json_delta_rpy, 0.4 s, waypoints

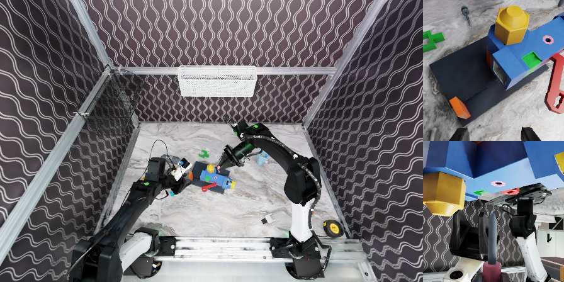R 285 11 207, -37 75 -55, -88 -48 -6, 12. L 257 164 144, 45 -61 -65, -77 -64 7, 42. Camera -104 45 890, 62 1 -79, 1 -100 0

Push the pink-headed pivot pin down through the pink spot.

{"right": {"position": {"x": -4.8, "y": 10.2, "z": -6.5}, "rotation": {"roll": 1.2, "pitch": 3.7, "yaw": -0.9}, "grip": 0.00}, "left": {"position": {"x": -0.1, "y": 0.0, "z": -0.1}, "grip": 0.46}}
